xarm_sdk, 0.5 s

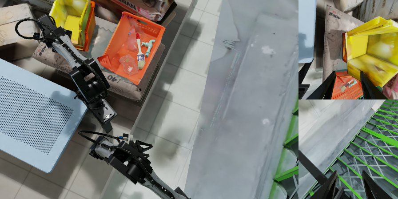R 46 -6 83, 82 -39 -43, 54 26 80, 55. L 57 577 252, 27 44 -86, 69 53 49, 56. Camera -127 -217 1429, 23 27 -93, 76 -64 0
right.set_servo_cartesian([45.8, -6.2, 83.3, 117.9, 24.7, 77.2])
right.set_gripper_position(505)
left.set_servo_cartesian([57.2, 577.5, 252.2, 150.4, -9.3, 132.6])
left.set_gripper_position(510)

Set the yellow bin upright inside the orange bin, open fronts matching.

right.set_servo_cartesian([45.8, -6.3, 83.1, 117.9, 24.8, 77.2])
right.set_gripper_position(507)
left.set_servo_cartesian([53.2, 575.0, 252.9, 151.6, -9.2, 133.3])
left.set_gripper_position(508)
